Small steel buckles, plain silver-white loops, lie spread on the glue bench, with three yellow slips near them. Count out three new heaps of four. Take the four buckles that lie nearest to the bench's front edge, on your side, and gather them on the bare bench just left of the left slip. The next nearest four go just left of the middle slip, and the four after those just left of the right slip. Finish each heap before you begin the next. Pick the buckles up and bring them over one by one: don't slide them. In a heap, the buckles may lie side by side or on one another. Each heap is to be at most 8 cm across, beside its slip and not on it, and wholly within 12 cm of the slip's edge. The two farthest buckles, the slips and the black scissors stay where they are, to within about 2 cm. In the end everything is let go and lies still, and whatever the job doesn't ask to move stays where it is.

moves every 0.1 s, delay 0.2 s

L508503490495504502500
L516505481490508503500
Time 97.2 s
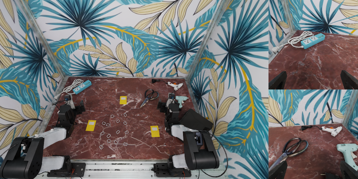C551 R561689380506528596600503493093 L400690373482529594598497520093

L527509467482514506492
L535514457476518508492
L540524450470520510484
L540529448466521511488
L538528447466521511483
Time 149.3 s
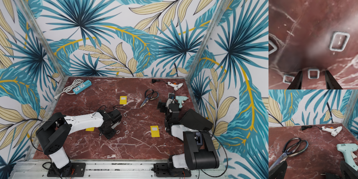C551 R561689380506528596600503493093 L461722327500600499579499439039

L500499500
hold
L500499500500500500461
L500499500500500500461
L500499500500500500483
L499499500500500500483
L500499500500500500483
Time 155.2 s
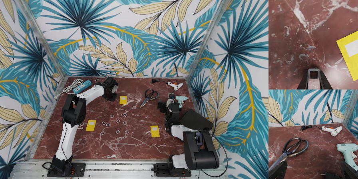C551 R561689380506528596600503493093 L459720402514594532592500461019

hold
hold
hold
L501484501503500498500
L502468504506500497500
L501455489504505499500
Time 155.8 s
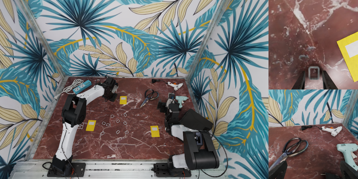C551 R561689380506528596600503493093 L459721402514594532592500461029

L499443474501511502500
L495445447498517504504
L495456427495521506500
L493474411492523508507
L497485408491525508505
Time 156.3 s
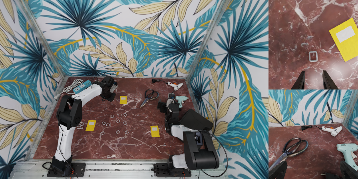C551 R561689380506528596600503493093 L455710391513595529587503451032

L496489410492525508505
L494487412492525507500
L493488414493524507500
L492490414493524507500
L493501426494520506500
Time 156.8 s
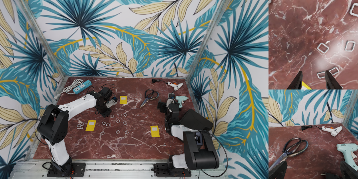C551 R561689380506528596600503493093 L453710359509599513570503429039

L492510440495516506500
L494514464497509504500
L497514482500505501500
L501506496503502499500
L503502501504501498500
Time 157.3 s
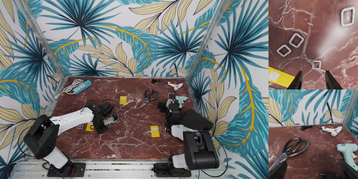C551 R561689380506528596600503493093 L450716333502600501553499415039

L504497502503501498500
L503495500
L502495499
L501495498
L500495498
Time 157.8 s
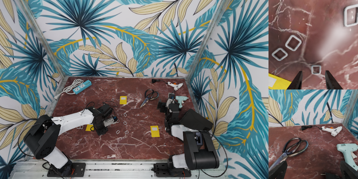C551 R561689380506528596600503493093 L451718334504600503553500415039

L500495497
L500495497
L500495497
L500495497
L500495497
L500495497
L500495497
L499495498
L499496499
L499498499
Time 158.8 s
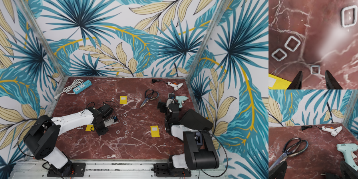C551 R561689380506528596600503493093 L451717333504600503552501415039

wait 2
L498502499500500501500
L497505499499500502500
L497506498498500503500
L497509497498501503500
L496512497496501504500
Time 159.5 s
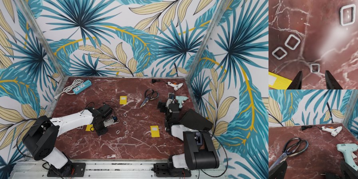C551 R561689380506528596600503493093 L451717333504600503552501415039

L496513496496500504500
L496515496495500504500
L495515496495500504500
L495515496495500504500
L495515496495500504500
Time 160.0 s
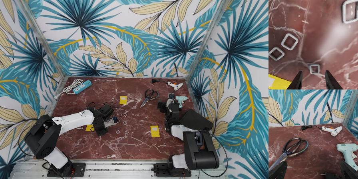C551 R561689380506528596600503493093 L451719332502600501551500414039

L495515495495500504500
L495515495495500504500
L495516495495499504500
L495516495495499504500
L495516495495500504500
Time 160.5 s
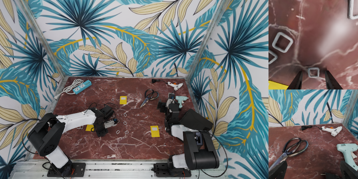C551 R561689380506528596600503493093 L450722331499600498551499414039

L500500500500500500500
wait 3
L500501500500500500461
L500501500500500500461
L500501500500500500482
L500501500500500500482
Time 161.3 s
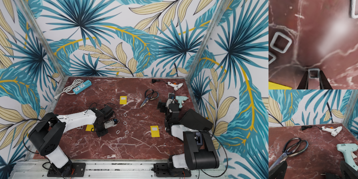C551 R561689380506528596600503493093 L450722331499600498551499414018

L500501500500500500482
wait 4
L504484504505500496490
L507467509511500491490
L509453522513494490490
L509447532511489491490
L511462554507482492490
L511477572505477492490
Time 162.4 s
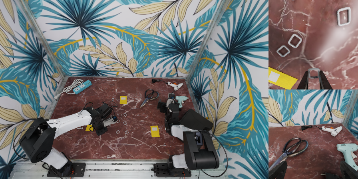C551 R561689380506528596600503493093 L453711335507599509552504415018

L510494581503475493490
L512504583503475493490
L515502584505475491490
L516499588507475490490
L516501590508474489490
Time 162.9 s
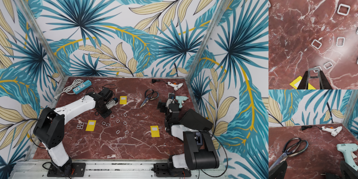C551 R561689380506528596600503493093 L456707365510598518574505433018

L515506590507474489490
L511520573505478491490
L507530556503483493490
L502534532501488496490
L502531522502492497490
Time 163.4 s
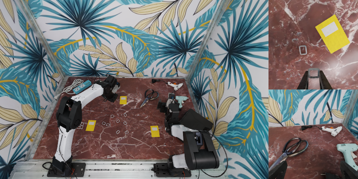C551 R561689380506528596600503493093 L462711395514595529589501455018

L501520517503495497490
L500515514503496497490
L499513511502496498490
L498513508501496498490
L497512507500497499490
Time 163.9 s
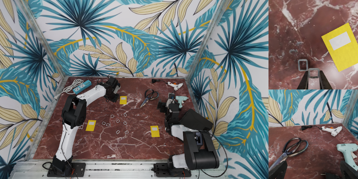C551 R561689380506528596600503493093 L463718399514594531591500458018

L497512506500497499490
L497510507500497499490
L497510506500497499490
L497510506499497499490
L497510506499497499490
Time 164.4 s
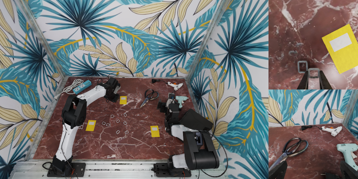C551 R561689380506528596600503493093 L463718399515594531591500458018

L497510506499497499490
L497510506499497499490
L497510506500497499490
L497508506
L499502506
L499503504
L499503503
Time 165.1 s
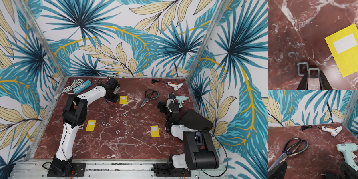C551 R561689380506528596600503493093 L463720400514594531592499460018

L499503503
L499503502
L499503502
L499503502
L499503502
L499503502
L499503502
L499503501
L499503500
L499503499
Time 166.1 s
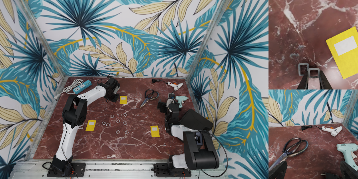C551 R561689380506528596600503493093 L463720400515593532592499461018

L499503499
L499503499499500500514
L499503499499500500511
L499503499499500500509
L499503499
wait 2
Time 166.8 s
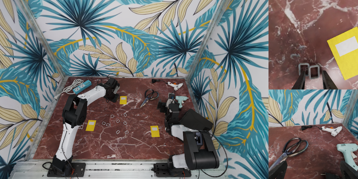C551 R561689380506528596600503493093 L462720400515594532592499461029

L501485502503500499500
L502468504506500498500
L509458489503506500500
L515447473500512502500
L526448449498519505505
L536454431496525506505
L541467417494528508507
L537481410491528510500
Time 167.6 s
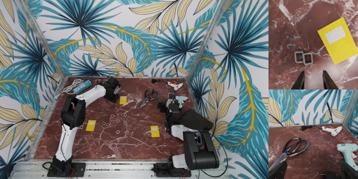C551 R561689380506528596600503493093 L467712390515595527587501451033

L531489411490527511505
L528489412491527511500
L527488414491526510500
L527487414492526509500
L521495428493522508500
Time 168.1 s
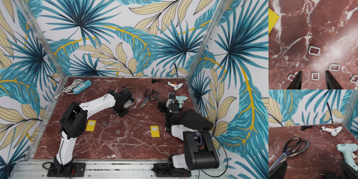C551 R561689380506528596600503493093 L485712357509599509564501423039

L513504441494517506500
L504508464497510504500
L498511481499505502500
L500506493
L502502497
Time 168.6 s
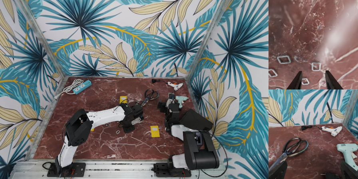C551 R561689380506528596600503493093 L492717336502600500547499412039

L503497498
L501496497
L500495496
L499495496
L499495496
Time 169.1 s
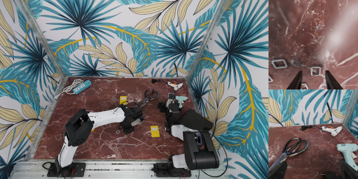C551 R561689380506528596600503493093 L492719336503600501547500412039

L499495496
L498495496
L498495496
L498495496
L498495496
L498495496
L499494497
L499494497
L499494497
L499494497
L499494497
L499494497
L499494497
L499494497
L499494497
L500494498
L500495499
L500496500
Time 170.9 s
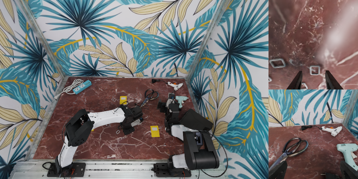C551 R561689380506528596600503493093 L492719335502600501547500412039

L501496500
L501496500
L499498499500501500500
L498501498499501501500
L497503497
L497503498
L497505498499501502500
L499506499499500502500
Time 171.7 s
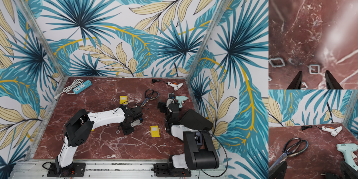C551 R561689380506528596600503493093 L491720334501600500546499411039

L499507499
L498510499498500502500
L498513498498500503500
L497514498497500503500
L497517498497500504500
L496520497497500505500
L496521497497500505500
L496520497497500505500
L496520497497500505500
L500500500500500500500
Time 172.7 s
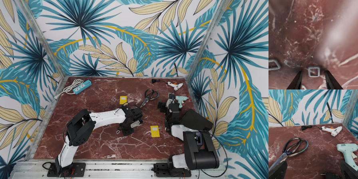C551 R561689380506528596600503493093 L490722334499600498546499411039

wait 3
L500501500500500500461
L500501500500500500461
L500501500500500500483
L500501500500500500483
L500501500500500500483
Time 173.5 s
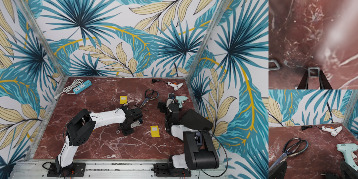C551 R561689380506528596600503493093 L490722334499600498545499411018

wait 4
L503484502503500496490
L506468504505500492490
L500453516507494491490
L495444528508488490490
L483456546508483491490
L472471562508478492490
L466485570507476493490
L468490572508477493490
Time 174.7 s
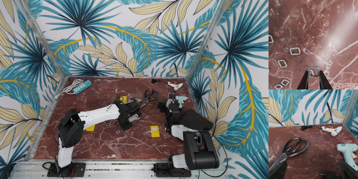C551 R561689380506528596600503493093 L488708341508600506553501415018

L472491573510478491490
L475493575510479491490
L474496577510478491490
L474500578509478492490
L473506576508478492490
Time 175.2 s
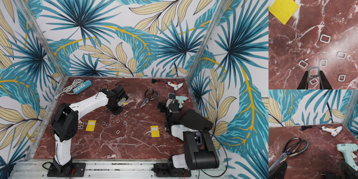C551 R561689380506528596600503493093 L472705366512598516575502434018

L472510575508478492490
L477520564507482493490
L482528553507485494490
L492531536505491495490
L499530525504495496490
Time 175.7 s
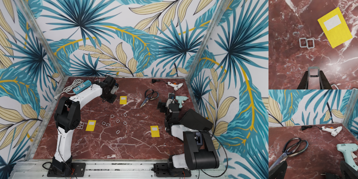C551 R561689380506528596600503493093 L458710391512596527589501455018

L502524517503497497490
L501521512502497497490
L500516510502497497490
L500512509501497497490
L500509509501497498490
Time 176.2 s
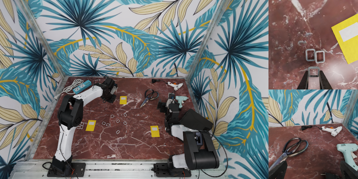C551 R561689380506528596600503493093 L457718396513594531591501458018

L499508509501497498490
L499508508501497498490
L499508508500497498490
L499508507500497498490
L499508507500497498490
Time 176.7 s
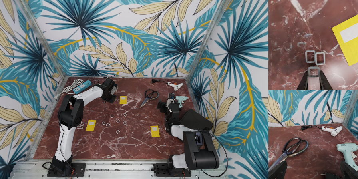C551 R561689380506528596600503493093 L458718397513594531591501458018

L499508507500497498490
L499508507500497498490
L499509507500497498490
L499508507500497498490
L499507506500497498490
L498506506
L498505506
L498505506
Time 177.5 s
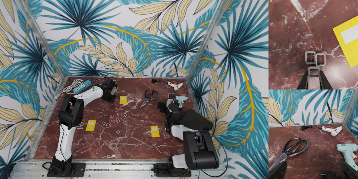C551 R561689380506528596600503493093 L458719397513594531591501459018

L499505505
L499505505
L499505505
L499505505
L499505505
L499505505
L499505504
L499502504
L501499503
L501498503
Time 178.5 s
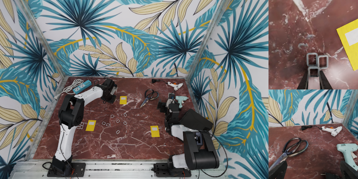C551 R561689380506528596600503493093 L457721398514594531592500461018

L501499502
L501499502
L501499502
L501499502
L501499502
L501499502
L501499502500500500514
L501499502500500500511
L501498502501500500509
L501497502
L501496502
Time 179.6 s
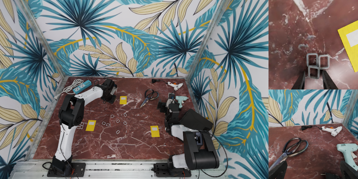C551 R561689380506528596600503493093 L457721398514594531592499461030

L500496502
L501480504504500499500
L502463506508500497500
L507453490504504499500
L511443474501508501500
L518449450497512504505
L524461432494515506505
L526478418491517507507
L520491412488517509500
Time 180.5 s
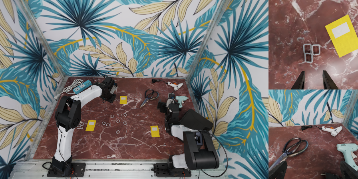C551 R561689380506528596600503493093 L460711392515594530590499457032

L516496414488516510505
L514494417489515510500
L515493418490514509500
L514494418490513509500
L508502429492510508500
